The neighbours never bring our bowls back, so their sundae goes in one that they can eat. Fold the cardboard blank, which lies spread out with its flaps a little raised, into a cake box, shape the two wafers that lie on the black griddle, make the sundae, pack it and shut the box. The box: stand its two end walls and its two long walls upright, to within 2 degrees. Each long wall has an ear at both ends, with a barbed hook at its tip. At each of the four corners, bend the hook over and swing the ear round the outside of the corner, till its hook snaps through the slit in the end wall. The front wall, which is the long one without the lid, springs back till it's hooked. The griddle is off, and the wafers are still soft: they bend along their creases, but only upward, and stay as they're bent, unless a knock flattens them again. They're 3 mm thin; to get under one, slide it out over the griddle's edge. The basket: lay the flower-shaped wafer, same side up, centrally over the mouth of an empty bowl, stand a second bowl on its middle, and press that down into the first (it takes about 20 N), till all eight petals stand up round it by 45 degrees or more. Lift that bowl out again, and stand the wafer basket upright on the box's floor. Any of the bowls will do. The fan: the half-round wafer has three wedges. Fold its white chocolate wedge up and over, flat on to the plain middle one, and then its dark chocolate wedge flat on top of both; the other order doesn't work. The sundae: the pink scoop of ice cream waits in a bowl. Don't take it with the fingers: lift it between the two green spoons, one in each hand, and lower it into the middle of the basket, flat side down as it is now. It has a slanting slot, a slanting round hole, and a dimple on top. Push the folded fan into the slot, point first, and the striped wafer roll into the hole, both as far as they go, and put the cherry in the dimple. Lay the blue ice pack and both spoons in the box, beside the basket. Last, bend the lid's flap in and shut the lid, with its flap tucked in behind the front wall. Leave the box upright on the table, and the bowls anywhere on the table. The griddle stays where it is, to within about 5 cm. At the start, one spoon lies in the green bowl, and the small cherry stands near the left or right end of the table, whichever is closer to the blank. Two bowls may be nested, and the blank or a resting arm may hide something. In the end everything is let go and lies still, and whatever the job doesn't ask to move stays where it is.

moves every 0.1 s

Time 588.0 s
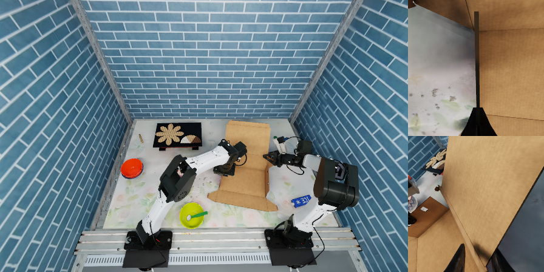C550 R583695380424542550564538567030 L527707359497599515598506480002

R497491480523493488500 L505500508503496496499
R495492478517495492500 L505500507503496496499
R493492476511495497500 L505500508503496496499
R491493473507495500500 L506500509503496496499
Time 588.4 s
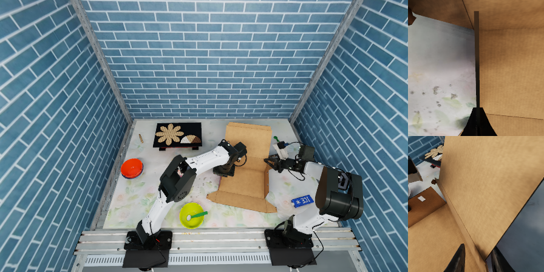C550 R582695374427542553566523572030 L527707358496599514598507479002

R491494472505495501500 L507500510504496495499
R490495471504496502500 L507500511504495495499
R491495477502496503500 L507500511504495495499
R492496484501496504500 L507500511504495495499
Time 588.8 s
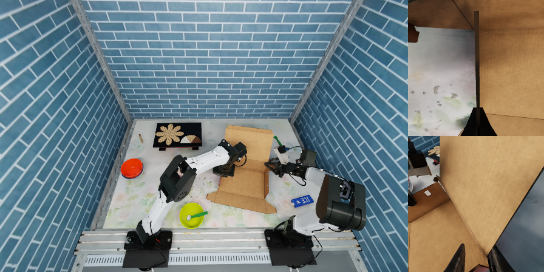C550 R582694368427542554566519573030 L526707358496599514597507479002

R496495502500496505500 L508500511504495495499
R500493515499497506500 L508500511504495495499
R503492524499497506500 L508500511504495495499
R504491529500498505500 L508500512504496495499
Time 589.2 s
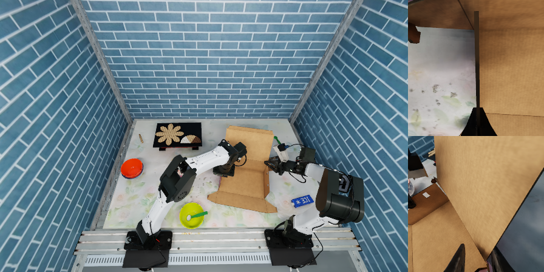C550 R583695372426542552564525572030 L526707358496599513598506482002

R512484521502498503500 L507500512504498495499
R519479512504499503500 L507500511504499496499
R527472498505499501500 L507500511504499496499
R533468486506499500500 L507500511504499496499
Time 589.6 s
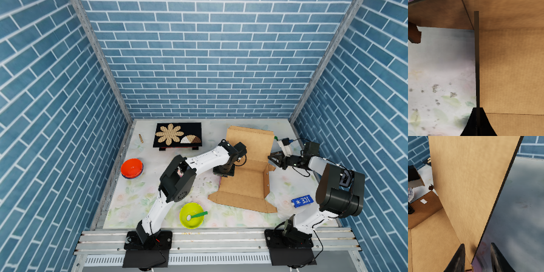C550 R589690376425541552565526572030 L526707358496599513598506483002

R533469479500502494522 L507500511504499496499
R530471475495504489522 L507500511504499496499
R509479474488506486534 L507500511504499496499
R493490474483508485523 L507500511504499496499
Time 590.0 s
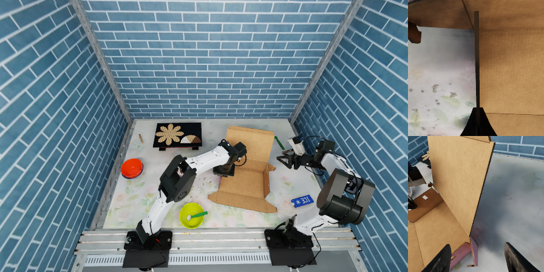C550 R596682371432550554570523567068 L526707358496599513598506483002

R481503482483510486530 L507500511504499496499
R479511491485511488519 L507500511504499496499
R487516497488511491510 L507500511504499496499
R501517504492510493500 L507500511504499496499
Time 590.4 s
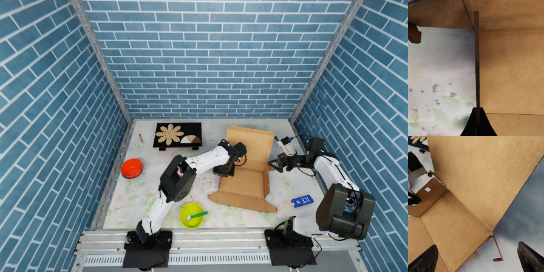C550 R587684366440565547575527560092 L526707358496599513598506483002

R508514508497508495500 L507500511504499496499
R509512509500506496500 L507500511504499496499
R507512508501503497500 L507500511504499496499
R506512508501502498500 L507500511504499496499
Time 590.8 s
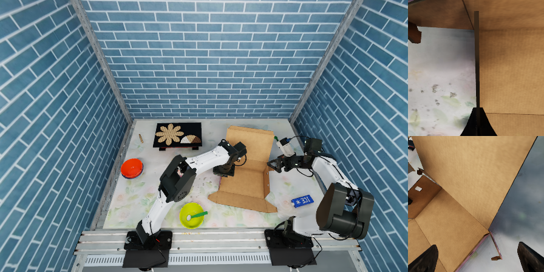C550 R588687367443568547579527555092 L526707358496599513598506483002

R505512508502501498500 L507500511504500496499
R504511507502501498500 L507500511504500496499
R504510507502501498500 L507500511504500496499
R504506507503501498500 L507500511504500496499
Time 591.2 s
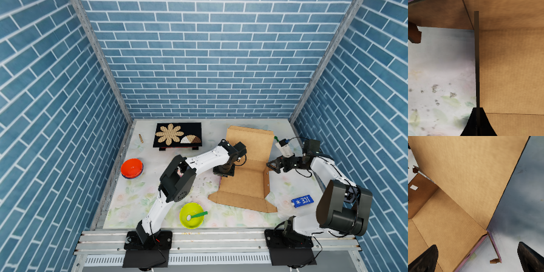C550 R588690367443568547579528555092 L526707358497599513598506483002

R504504506503501498500 L507500511504500496499
R504502506503500498500 L507500511504500496499
R504501505502500498500 L507500511504500496499
R504501505502500498500 L507500510504500496499
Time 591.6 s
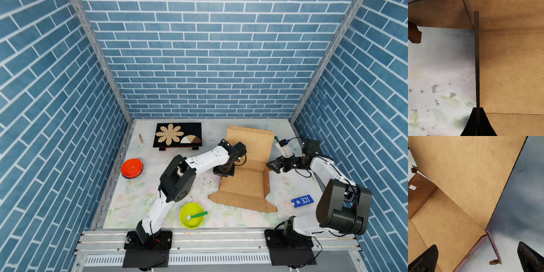C550 R588691367443568547579528554092 L527707358497599513598505483002

R504501505503500498500 L507500510504500496499
R504500505503500498500 L507500510504500497499
R504500505503500497500 L507500510504500497499
R504500505503500497500 L507500510504500497499
R504500505503500498500 L507500510504500497499
R503500505503500498500 L507500510504500497499
R503500505503500498500 L507500510504500497499
R503500505503500498500 L507500510504500497499
R504500505503500498500 L507500510504500497499
R504500505503500498500 L507500510505500497499
R503500505503500498500 L507500510504500497499
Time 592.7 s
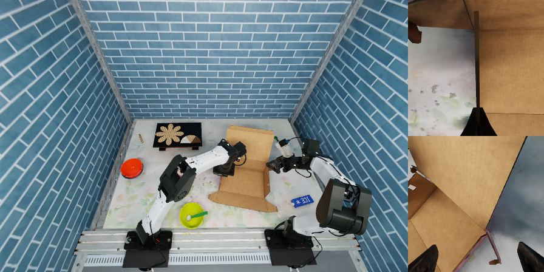C550 R588691368444568547579528555092 L527707359497599513598505483002

R503500504502500498500 L507500510504500497499
R503500504 L507500510504500497499
R503500504 L507500510504500497499
R503500503 L507500510504500497499
R503500503 L507500510505500497499
R503500503 L507500510505500497499
R503500503 L507500510504500497499
R503500504 L507500510504500497499
R502500503 L507500510504500497499
R502500503 L507500510504500497499
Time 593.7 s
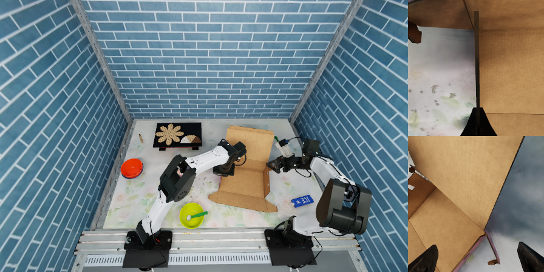C550 R588691368444568547579527554092 L527707359497599513598505483002

R502499503 L506500510504500497499
R502499503 L506500510504500497499
R514492505506499503477 L506498509505500497499
R527484507510497507477 L506497509505500497499
R530480507512496509488 L506497509504500497499
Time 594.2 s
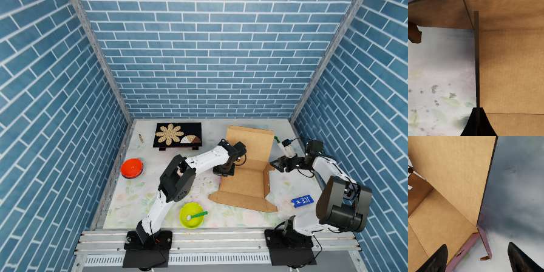C550 R592692368444567548579527554070 L527707359497599513598505483002

R519478510515493513480 L506497509504500497499
R502480509517490516480 L506497509504500497499
R480491509515489520473 L506497509504500497499
R467498509513489521483 L506497509504500497499
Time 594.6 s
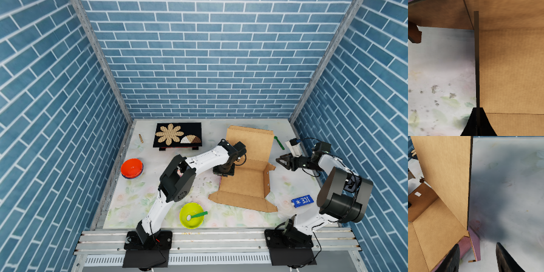C550 R597689371434554552573531561043 L527707359497599513598505483002

R471498506511492516491 L506497509504500497499
R475500508507494511500 L506497508504500497499
R482500513505497506500 L506497508504500498499
R481503515504498504500 L505497508504500498499
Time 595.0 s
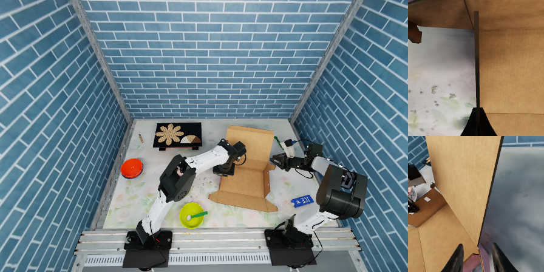C550 R588691374426544551566533568034 L527707359498599513599505483002

R479508514502498504500 L505497508504500498499
R480510514501499504500 L505497507504500498499
R482510516501499503500 L505497507504500498499
R490506512 L505497507504500498499
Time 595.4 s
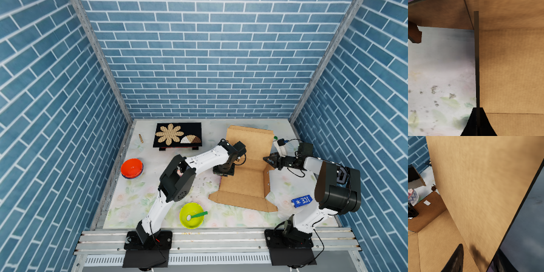C550 R581695377423541548562535570034 L527707359498599513599504484002

R496502508 L505497507504500498499
R501499504 L505497507504500498499
L505497507504500498499
R498497492507500497500 L505497507504500498499
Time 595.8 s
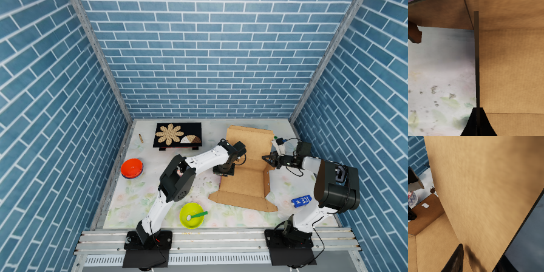C550 R581695378423540549563535570034 L527707359498599513599504484002

R495494484514498492500 L505497507504500498499
R494492479514498491500 L505497507504500498499
R495487482515498491500 L505497507504500498499
R495489480511497495500 L505497507504499498499
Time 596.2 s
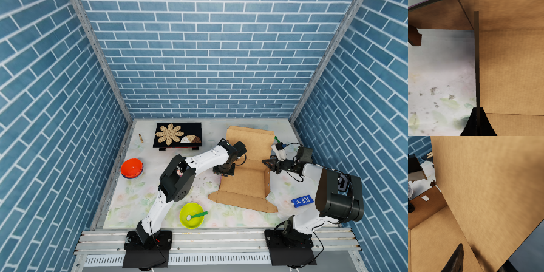C550 R580695372426542553565523572034 L527707359499599513598504481002

R494494476506497499500 L504497507504498498499
R493495474503497501500 L504497507504497498499
R492496472502497503500 L503497507504497498499
R489496469501496504500 L502497507504495498499
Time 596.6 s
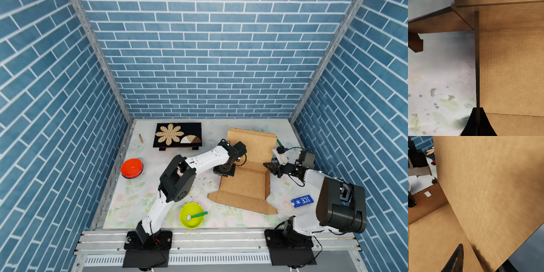C550 R581694368429542557567517572034 L528707358499599513597504476002

R487497468500496505500 L502497508504493498499
R487498473499495505500 L501497509504491498499
R486499478498494506500 L500497510504489497499
R485503482495494507500 L500497511504488497499
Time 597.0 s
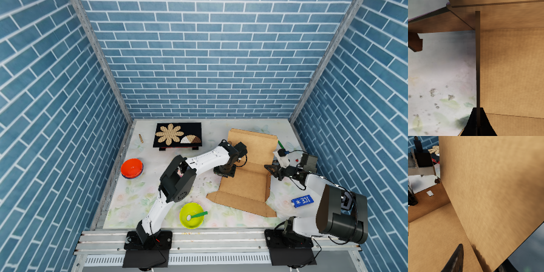C550 R581693365430541559568513572034 L528707358499599513596505473002

R484506483493494507500 L500497511504488497499
R489501495495494507500 L500497511504488497499
R494496507496495507500 L500497511504488497499
R496495515496495508500 L501497511504488497499
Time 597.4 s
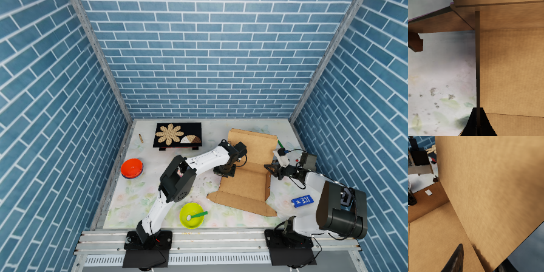C550 R581695367429543557568517572034 L528707358499599513597505476002

R497492520498496507500 L501497511504490497499
R499489521499496507500 L502497509504493498499
R501489522498497507500 L502497507504496498499
R511479510501498505500 L503497505504499499499
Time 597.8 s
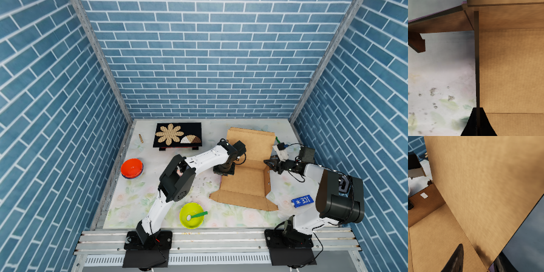C550 R582694374427542554566522572034 L527707360499599514599503484002

R519471497503498503500 L503498504503501500499
R516473490503498502500 L503498503503501500499
R520472484503499501500 L503498503503501500499
R519472479501498500500 L503498503503501500499
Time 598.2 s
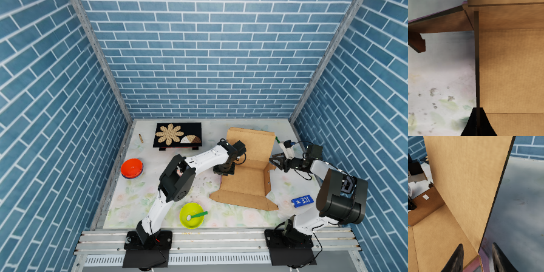C550 R589689372428542555567522571034 L527707360499599514599503484002

R522471476496502496521 L503498503503501500499
R523470475491506491521 L502498503503501500499
R502480475486508489534 L503498503503501500499
R486492476482509488523 L502498503503501500499
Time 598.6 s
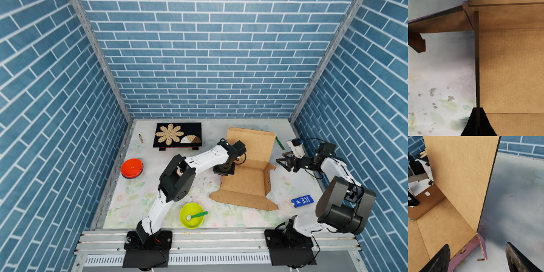C550 R594681367435552556572520566071 L527707360499599514599503485002

R477506483482510489527 L502498503503501500499
R477516489483511492516 L502498503503501500499
R488519494486512494509 L502498503503501500499
R499518500491510496500 L503498503503501500499
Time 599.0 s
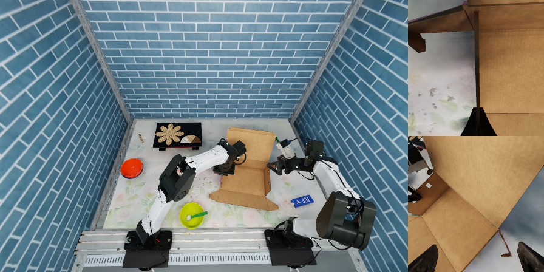C550 R585685363442565549577524559092 L527707360499599514599503485002

R505513504496508497500 L502498503503501500499
R505511505498505499500 L502498503503501500499
R503511505499503500500 L502498503503501500499
R502511504 L502498503503501500499
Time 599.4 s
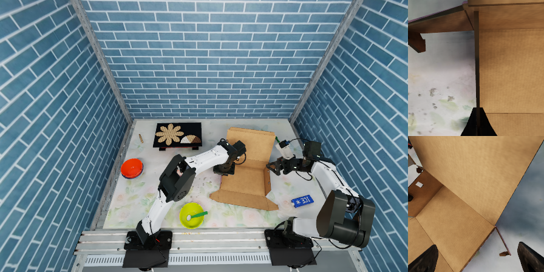C550 R586688364445568549580525555092 L527707360499599514599503485002

R501511503 L502498503503501500499
R501509503500501500500 L502498503503501500499
R501508504 L502498503503501500499
R501505503 L502498503503501500499
